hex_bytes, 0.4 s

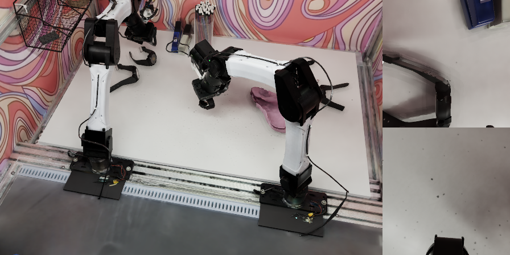R 43 931 931, -18 91 37, 90 0 44, 19. L -169 946 1234, 29 91 29, 91 -16 -39, 56. Camera 1053, 0 76 65, 100 0 0

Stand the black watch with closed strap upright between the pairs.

9E8A0F8C87FA8057F8D4280080080080080080064A
